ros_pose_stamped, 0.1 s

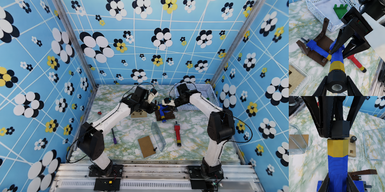R 361 -57 175, -6 83 -56, 96 20 20, 26. L 334 3 222, 30 -69 -66, -71 -62 33, 28. Camera -124 65 896, 64 1 -77, 1 -100 0
right_pose: {position: {x: 0.3606, y: -0.0575, z: 0.1754}, orientation: {x: -0.517, y: -0.715, z: -0.361, w: 0.303}}
right_gripper: {position: 0.0259}
left_pose: {position: {x: 0.3345, y: 0.0028, z: 0.2221}, orientation: {x: 0.855, y: -0.315, z: 0.284, w: 0.299}}
left_gripper: {position: 0.0279}

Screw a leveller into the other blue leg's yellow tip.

right_pose: {position: {x: 0.3602, y: -0.0546, z: 0.1740}, orientation: {x: -0.515, y: -0.717, z: -0.359, w: 0.303}}
right_gripper: {position: 0.0004}
left_pose: {position: {x: 0.3344, y: 0.0021, z: 0.2241}, orientation: {x: 0.802, y: -0.432, z: 0.327, w: 0.253}}
left_gripper: {position: 0.0000}
